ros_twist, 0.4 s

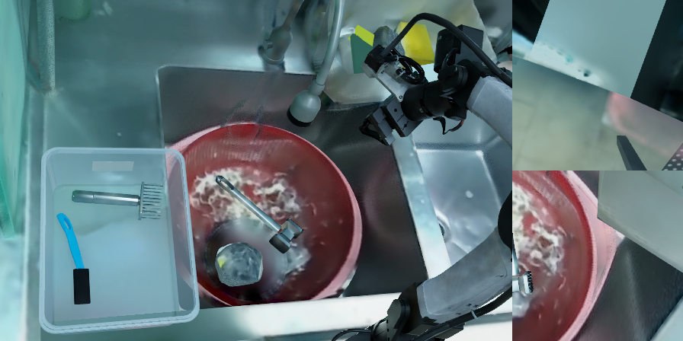R 344 -488 421, 40 -4 -92, 31 -93 18, 91. L 270 478 621, 44 -2 -90, 1 -100 3, 92. Camera 75 193 1175, 28 -45 -85, -46 -84 29

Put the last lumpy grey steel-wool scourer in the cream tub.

right_twist: {linear: {x: -0.048, y: 0.068, z: -0.115}, angular: {x: 0.03, y: 0.16, z: 0.42}}
right_gripper: {position: 0.091}
left_twist: {linear: {x: 0.000, y: 0.000, z: 0.000}, angular: {x: 0.00, y: 0.00, z: 0.00}}
left_gripper: {position: 0.092}
